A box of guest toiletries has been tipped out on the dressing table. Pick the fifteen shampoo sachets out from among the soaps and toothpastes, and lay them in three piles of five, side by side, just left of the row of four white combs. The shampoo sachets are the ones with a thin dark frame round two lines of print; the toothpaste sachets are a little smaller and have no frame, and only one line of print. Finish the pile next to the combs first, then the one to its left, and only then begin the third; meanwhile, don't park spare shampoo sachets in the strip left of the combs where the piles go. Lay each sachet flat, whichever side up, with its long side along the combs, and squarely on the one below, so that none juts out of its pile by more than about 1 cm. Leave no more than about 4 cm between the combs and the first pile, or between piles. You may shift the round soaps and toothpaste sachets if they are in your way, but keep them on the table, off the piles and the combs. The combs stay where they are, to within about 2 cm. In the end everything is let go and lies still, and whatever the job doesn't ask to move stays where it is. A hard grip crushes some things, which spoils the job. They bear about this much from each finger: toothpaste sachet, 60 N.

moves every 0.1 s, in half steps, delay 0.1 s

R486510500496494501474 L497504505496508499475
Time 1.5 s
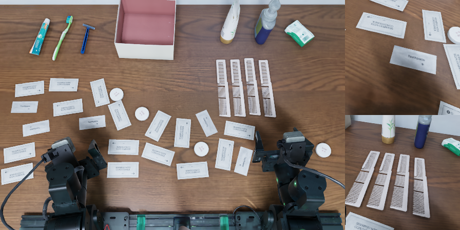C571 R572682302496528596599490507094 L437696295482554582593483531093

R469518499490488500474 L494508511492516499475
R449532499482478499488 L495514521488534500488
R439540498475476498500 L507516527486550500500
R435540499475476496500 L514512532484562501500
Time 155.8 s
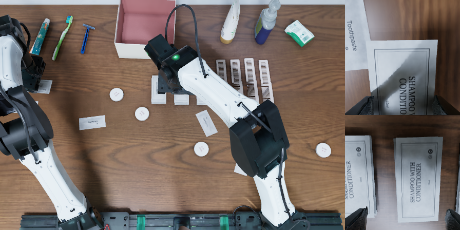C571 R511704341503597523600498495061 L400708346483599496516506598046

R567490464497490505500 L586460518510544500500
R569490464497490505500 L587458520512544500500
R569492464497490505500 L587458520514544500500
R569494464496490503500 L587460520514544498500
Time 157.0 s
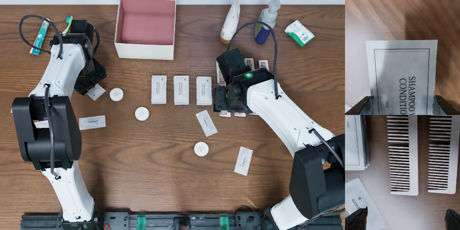C571 R550701326503598518600498495061 L442707345486599505572506569046

R565502465497488505500 L592464519513544496500
R563502465497486505500 L594464516511544494500
R561502463497486505500 L594464516511542494500
R561502463497486505500 L596464518511542494500
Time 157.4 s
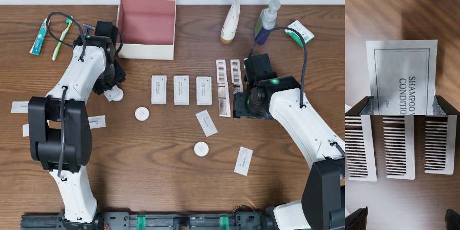C571 R563701321503599517600498494061 L456707345488599508585506553046

R553504465497486505500 L597464520511544494500
R545504468497486505500 L599462522513544492500
R529506471497486505500 L600464526513544492500
R518506475497486507500 L600466528513544492500
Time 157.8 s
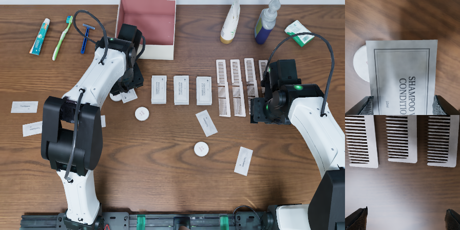C571 R573701317503599517600498495061 L470707344490599510594506534046

R505506481497486507500 L602472529511544492500
R495506485497488507500 L602484525507542493500
R490506488497490505500 L575490522505532493500
R490506488497492505500 L564496519505528493500
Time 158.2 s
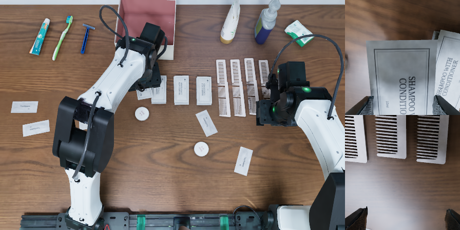C571 R575701317502599516600499497061 L483706345494599514599504515046

R490506488497492505500 L562494520505526493500
R490506488497492505500 L552492521505522493500
R490504490499494504500 L548494520505520493500
R493502495 L540494520507518493500
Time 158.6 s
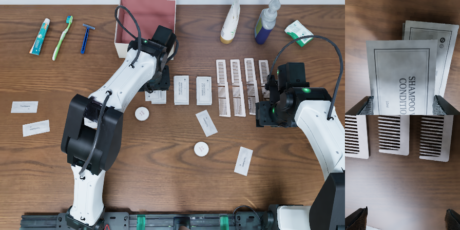C571 R574701315500599515600500500061 L488708345495599513600505506046

R496500499 L534490523507514493500
L532488521507510493500
L528488520505508493500
L526486520507508493500
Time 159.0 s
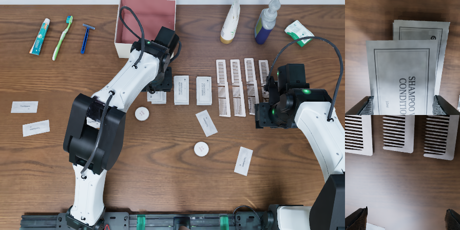C571 R574701315499599515600501501061 L489708345495599514600505503046

L526486522507506493500
L524484520507506493500
L521498519505506493500
L514512510503504495500
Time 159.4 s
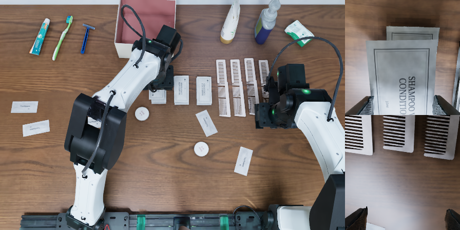C571 R574701315499599515600501501061 L492707347498599516600502501046

L507522505
L502524498
L496526490
L496530487494500501500
